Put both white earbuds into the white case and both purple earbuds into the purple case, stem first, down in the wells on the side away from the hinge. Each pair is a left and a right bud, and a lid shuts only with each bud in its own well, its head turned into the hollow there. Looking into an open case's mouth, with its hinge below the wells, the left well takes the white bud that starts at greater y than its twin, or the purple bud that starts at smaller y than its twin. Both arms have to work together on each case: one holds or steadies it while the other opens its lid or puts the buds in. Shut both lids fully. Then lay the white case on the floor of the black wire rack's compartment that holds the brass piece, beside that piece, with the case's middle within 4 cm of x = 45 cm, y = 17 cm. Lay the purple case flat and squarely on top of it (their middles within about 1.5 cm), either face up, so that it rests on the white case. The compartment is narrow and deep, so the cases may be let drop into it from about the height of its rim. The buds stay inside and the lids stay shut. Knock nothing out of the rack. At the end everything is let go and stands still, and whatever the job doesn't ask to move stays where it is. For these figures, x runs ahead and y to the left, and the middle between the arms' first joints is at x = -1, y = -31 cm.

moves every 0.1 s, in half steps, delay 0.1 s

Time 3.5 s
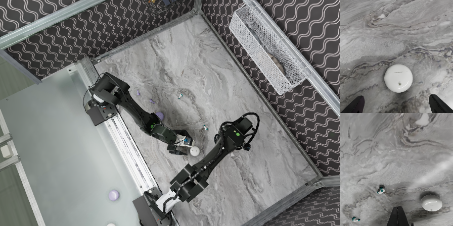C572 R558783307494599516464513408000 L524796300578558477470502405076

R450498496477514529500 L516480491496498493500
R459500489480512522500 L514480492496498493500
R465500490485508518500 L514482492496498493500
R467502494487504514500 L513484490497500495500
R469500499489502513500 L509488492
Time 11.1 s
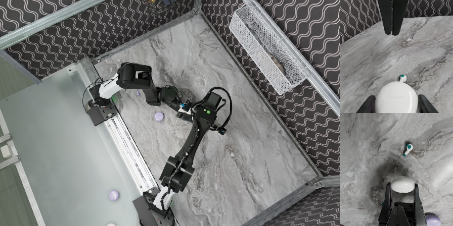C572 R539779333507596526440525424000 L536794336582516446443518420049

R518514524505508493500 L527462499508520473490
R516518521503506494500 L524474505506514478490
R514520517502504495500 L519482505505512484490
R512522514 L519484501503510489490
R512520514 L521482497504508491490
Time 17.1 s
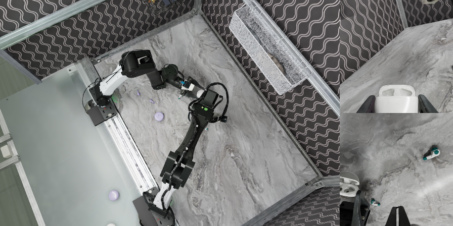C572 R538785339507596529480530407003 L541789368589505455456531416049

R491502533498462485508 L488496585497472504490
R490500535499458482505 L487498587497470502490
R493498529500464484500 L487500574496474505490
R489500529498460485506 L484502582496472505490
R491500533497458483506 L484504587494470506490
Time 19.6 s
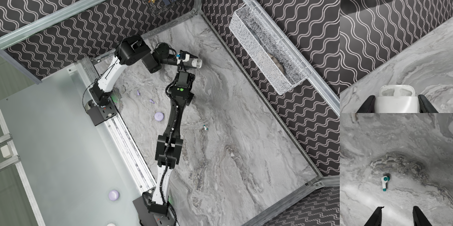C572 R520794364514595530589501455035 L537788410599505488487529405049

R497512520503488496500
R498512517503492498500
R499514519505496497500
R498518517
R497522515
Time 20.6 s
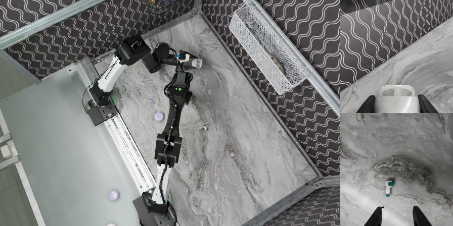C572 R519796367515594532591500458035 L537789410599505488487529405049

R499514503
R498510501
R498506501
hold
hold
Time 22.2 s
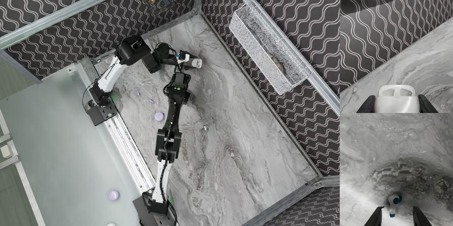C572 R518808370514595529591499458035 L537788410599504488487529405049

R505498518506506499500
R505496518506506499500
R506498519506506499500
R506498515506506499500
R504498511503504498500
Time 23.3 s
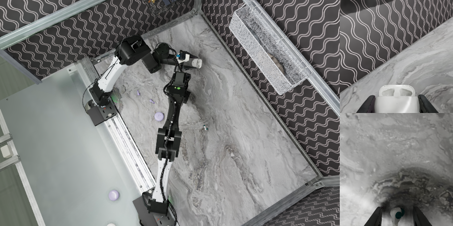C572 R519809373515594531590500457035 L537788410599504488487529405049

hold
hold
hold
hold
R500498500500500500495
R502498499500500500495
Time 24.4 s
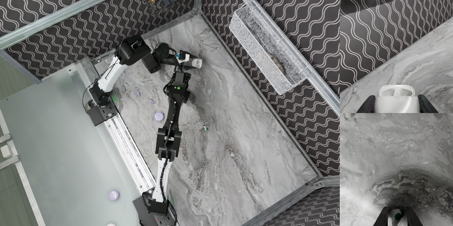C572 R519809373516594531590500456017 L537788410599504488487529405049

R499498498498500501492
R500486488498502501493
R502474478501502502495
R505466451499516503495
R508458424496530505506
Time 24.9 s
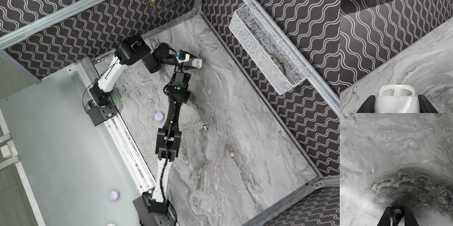C572 R518809370515594529589500455015 L537788410599504488487529405049

R506458442497528504500
R511456446502536503500
R515452446504544503500
R516452431504552503500
R519446436506556499500
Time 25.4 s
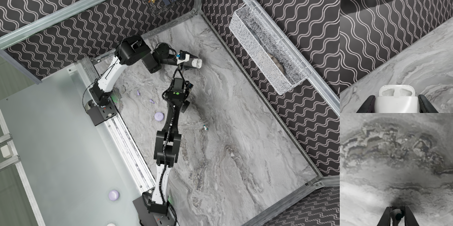C572 R518808356518597519577498437015 L537788410599504488487529405049

R521450435506558499500
R521456435505560497500
R521464431503560496500
R520468429503560496500
R521470426503560494500
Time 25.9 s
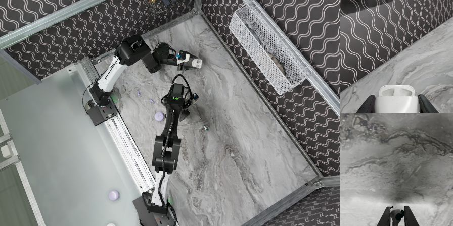C572 R519806343523597511552497415015 L537788410599504488487529405049

R520470425505560493500
R520470425504562491500
R521472424506560490500
R522476421505560488500
R523480414504560486500
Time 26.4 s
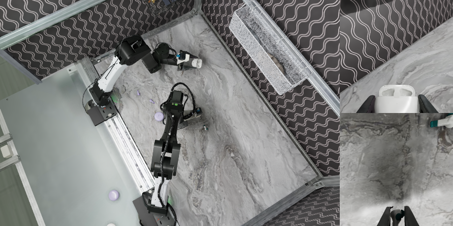C572 R520805330528596501520495402015 L537788410599504488487529405049

R523482414506558485500
R520484418506552485500
R520484429506544485500
R520486445507532487500
R518490455506522490500
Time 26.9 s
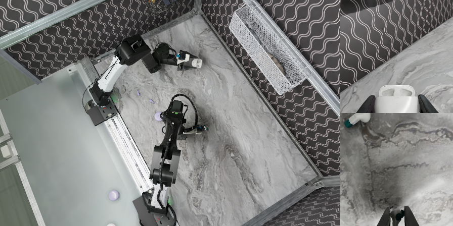C572 R521806315533594492491494401015 L537788410599504488487529405049

R517492461504514491500
R515490469505510493500
R514488476505508493500
R514484481505506493500
R514488483503504494500
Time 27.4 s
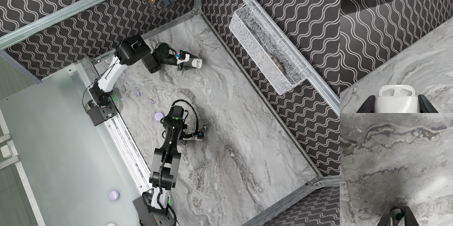C572 R521808311534594491485496401015 L537788410599504488487529405049

R513492481503504494500
R513496481502504495500
R513494481502502495500
R511494482500502496500
R513494481499502494500
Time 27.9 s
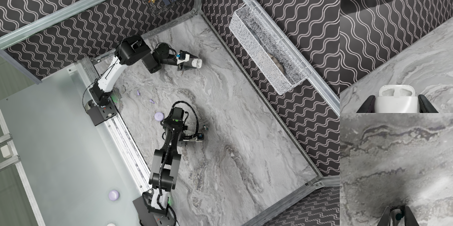C572 R522809310534594493485498401015 L537788410599504488487529405049

R513492481497502495500
R512492480497502495500
R512494480495502496500
R509494483
R506494490
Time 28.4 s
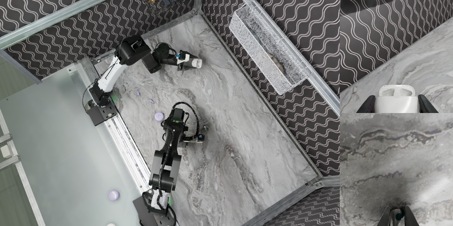C572 R523809309536593492483498401015 L537788410599504488487529405049

R501494493
R498494497
R497494499
R498496501
R499496503
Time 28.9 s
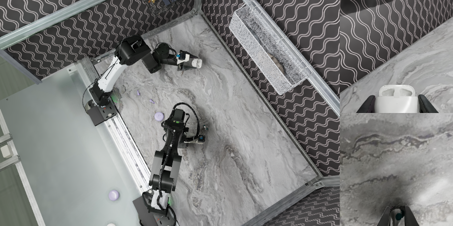C572 R523808307536593491483497401015 L537788410599504488487529405049

R499498503
R499498503
R499500503
R499500503
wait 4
R499500503502500499521
R499500503502500499521
R499500503502500499512
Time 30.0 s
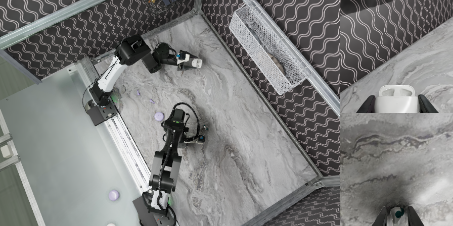C572 R523808307536593491483497401035 L537788410599504488487529405049

hold
R503484501500500504500 L502500483
R503470498500500509500 L504500466
R500468500504498523500 L506500437500504500490
R499472503506496536500 L509494414502510499490
R496484505505496534500 L509486431503510496490
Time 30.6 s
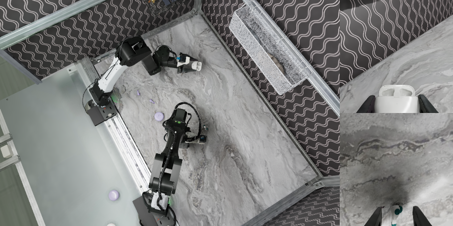C572 R525804307531595493483498401035 L538791403599507486485527405049

R487492505505492538500 L508480433503512494490
R481492506510490543500 L507482430503516494490
R482492508510490538500 L502486439503514496490
R487486510514490538500 L505486426503518496490
R485484513520488539500 L505486415503522496490
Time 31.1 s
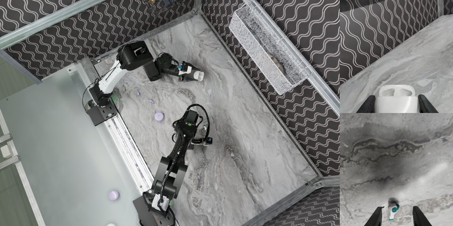C572 R525803306512599497485498401035 L539790391597506478477528407049

R485486513519490533500 L503486427503520496490
R487482514521490534500 L503490420503524496490
R485482513524488535500 L503488416503528496490
R486484512520490532500 L501490428503524496490
R489478509515492523500 L503490420503526496490
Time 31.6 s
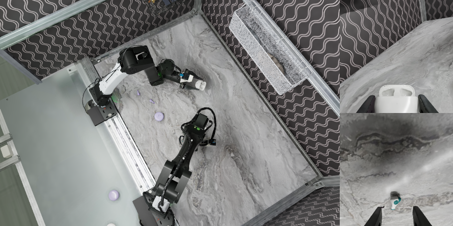C572 R526801306495600508488507401035 L541790377594506465465527410049

R491474508509492516500 L506488412503530496490
R491474509509494511500 L505488424503526496490
R497476511507496508500 L507488418503528496490
R497484511506496506500 L509492417501526497490
R495488512506498506500 L508494429501522497490
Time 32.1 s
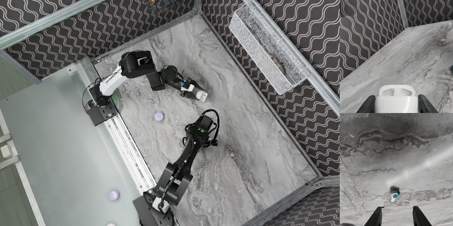C572 R525799306491599509490508401035 L541788362588505452453528416049

R495490512506498506500 L507498423502524499490
R495490512506498506500 L508504424501522502490
R497492511506498506500 L509506431501520502490
R497494506 L507510434499516503490
R497498504 L504514445500512504490
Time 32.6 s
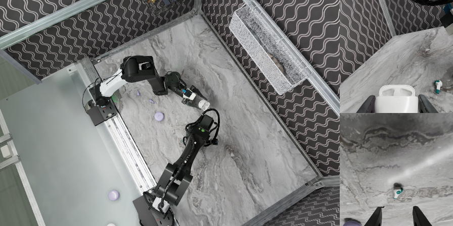C572 R525797307488599511491510401035 L543786349582502442444530423049

R498502501 L504518454500510504490
L507518464500508504490
L508518470500504504490
L507522480501502506490
L505524481499502507490
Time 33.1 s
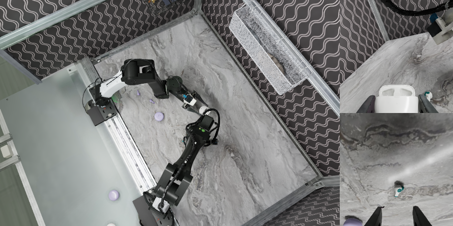C572 R525797307487598512491511401035 L543785342579502438441531426049

L506524483499502507490
L507522480501500506490
L507522475501500506490
L506524478501500506490
L507522487
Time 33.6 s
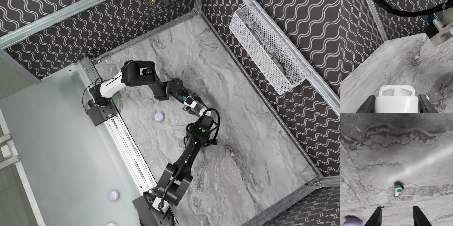C572 R525797307487598512491511401035 L543785339579502438440530426049

L506522494
L505522497
L504522495
L504520495
L504520495
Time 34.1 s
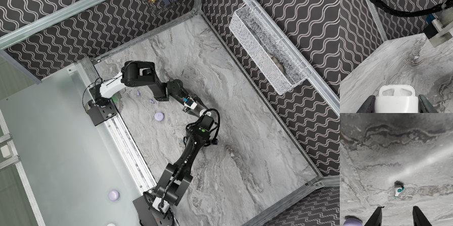C572 R525797307487598512491511401035 L544786339579503439441530425049

L502518495
L500514496
L501506497
hold
hold
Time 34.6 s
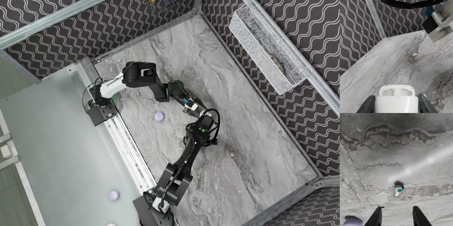C572 R525797307487598512491511401035 L544788338579505438440529426049

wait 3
R499512498
R497522499501498497500
R497534499
R496542500501496497500
R497534502
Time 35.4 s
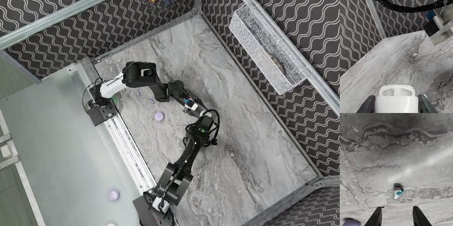C572 R524800307487598512491510401035 L544788338579505438440529426049

R498530505503496496500
R500526504503496496500
R499528503
R498528501
R496528500
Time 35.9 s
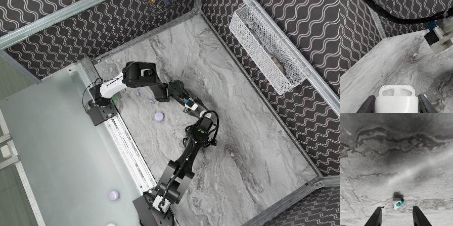C572 R525804307488598512492511401035 L544788338579505438440529426049

R496526500
R496522500
R496518500
R496514500
R495512498
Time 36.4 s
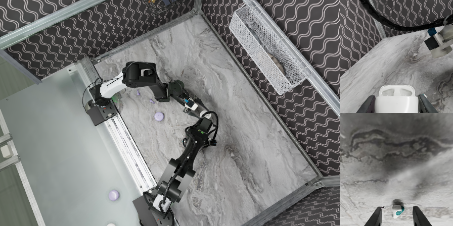C572 R525806308488598513492512401035 L544788338579505438440529426049

R494512497
R494512497
R495508496
R497504499
hold
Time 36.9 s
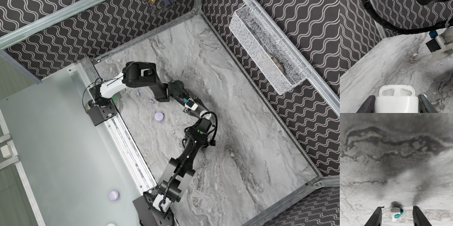C572 R524808307488599512492511401035 L544788338579505438440529426049

hold
hold
R497502499
R496504500
R497502502500500500495
R498500501502500499495
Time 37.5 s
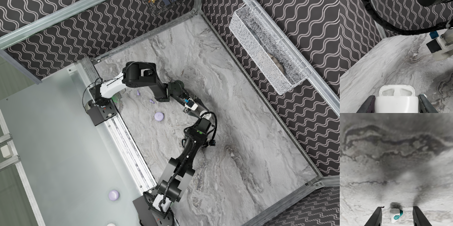C572 R524808307488599512493511401033 L544788338579505438440529426049

R500500500502500499491
R500500500500500500491
R501496502502500499491
R502496503502500499491
R502496503502500499491
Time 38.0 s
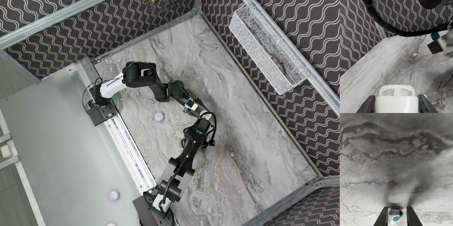C572 R524809307488599512493511401017 L544788338579505438440529426049

R502496503502500499492
R505480504500500500493
R508462507500500500495
R525436516500514500495
R543416524503528501506
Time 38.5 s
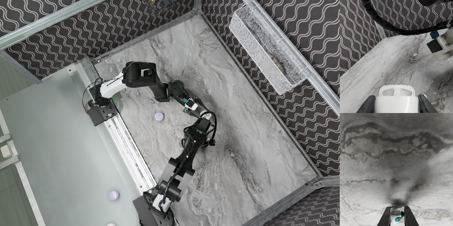C572 R524806308488599512493511401015 L544788338579505438440529426049

R550414524502542503500
R555424517498552505500
R550440511496556509500
R545452511493558513500
R545460511493558513500
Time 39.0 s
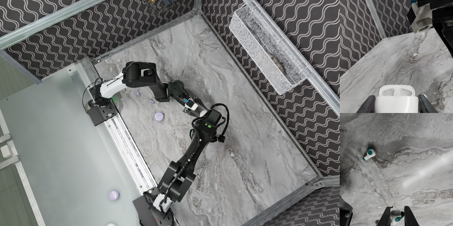C572 R535790316493598519467516407015 L544788338579505438440529426049

R549460514493560513500
R554458518495560512500
R557458521495558512500
R540474510495544512500
R533488509494534510500
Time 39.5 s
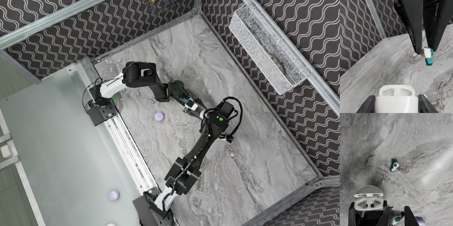C572 R547782323496598522439515422015 L544788338579505438440529426049

R527498508494528510500
R524498510495522507500
R514510508497516506500
R500516504496510505500
R498516505497508504500
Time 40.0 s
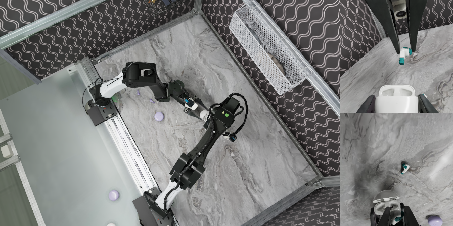C572 R550782326495598520431511429015 L544788338579505438440529426049

R498518508499506503500
R499520510
R495524512
R494524510
R494526510
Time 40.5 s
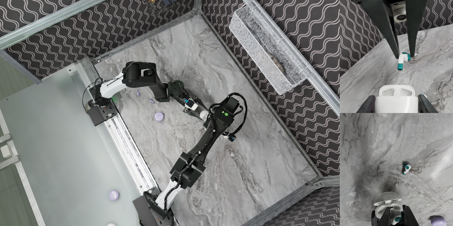C572 R549784327495598521430512430015 L544788338579505438440529426049

R494526510
R496524509
R496520505
R498516501
R500514500
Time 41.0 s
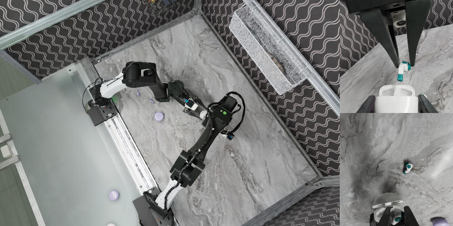C572 R549786329495598521430512430015 L544788338579505438440529426049

R499514498
R499514498
R499512498
R499508498
R500504500
hold
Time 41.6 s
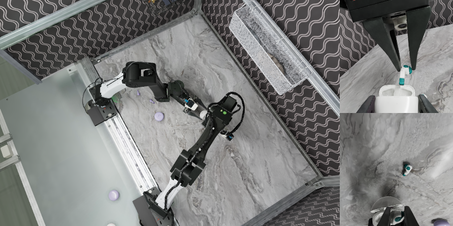C572 R548787329495598520428510431015 L544788338579505438440529426049

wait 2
R497502504496502497500
R494504506495502496500
R491504509493502492500
R491502512492504491500
R493500513492504491500
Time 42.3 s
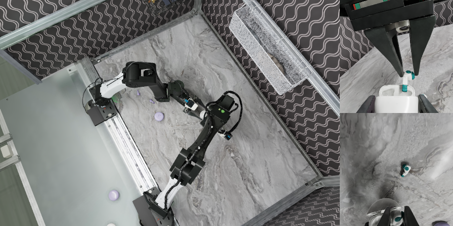C572 R546789330496599516428509431015 L544788338579505438440529426049

R498500513494506490500
R504494507495504491500
R505490504499504494500
R503488505
R503488505
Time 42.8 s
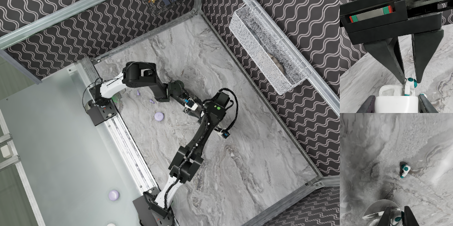C572 R546791330500599513427509432015 L544788338579505438440529426049

R503488505
R503488505
R502490503
R501492502
R502496499
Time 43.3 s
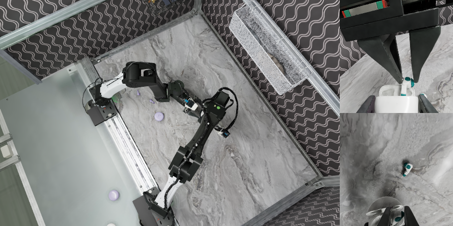C572 R546790331501599514427510432015 L544788338579505438440529426049

hold
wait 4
R497502504
R495504507502498499500
R493508513
R491510517
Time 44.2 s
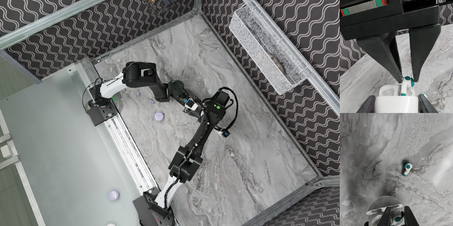C572 R546789331501599513427510432015 L544788338579505438440529426049

R493510516
R489512518
R487512519
R490512515
R491510512
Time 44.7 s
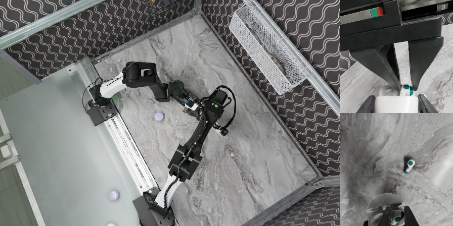C572 R544791334502599514428511432015 L544789338578505438440529426049

R491510509
R493510508
R493508508
R493508508
R493508508
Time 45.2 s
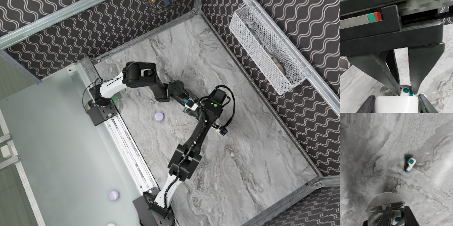C572 R544791334503599513427511432015 L544789338579505438440529426049

R493508508
R492508507
R492508507
R492508507
R494508506
R494506506
R494506506 L498496501
R495504503 L499496498
R495504503 L499494498
R494504501 L498494497
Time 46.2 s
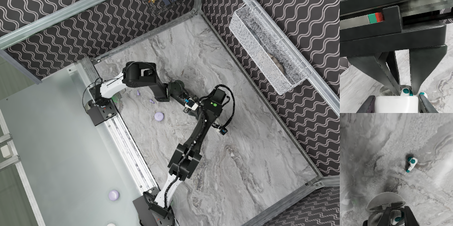C572 R544792335503599514427512432015 L544789339579506439440528425049

R494504501 L498494497
R496504500 L498496497
R496504500 L498496497
R496504500 L498496497
R496504500 L498496497
R497502502 L499494498
L501492497
L501492497
R499496498 L501492497
R500492496 L501494497
R500492496 L501492497
R500492496 L501492497
R500492496 L501494497
R500492496 L501494497
R500492496499500503514 L501494497
R500492496498500501512 L501494497
